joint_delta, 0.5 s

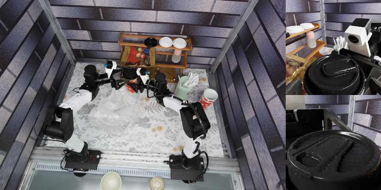R joints 30 106 67 37 -41 -1, 401 45 266, 34 94 -3, 94 -34 -2, 78. L joints -10 92 60 31 59 -1, 394 83 313, 34 -94 -1, -94 -34 2, 94. Camera -161 -34 1002, 53 1 -85, 6 -100 2

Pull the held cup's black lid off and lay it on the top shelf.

R500500500500500500498 L473524523502470501501
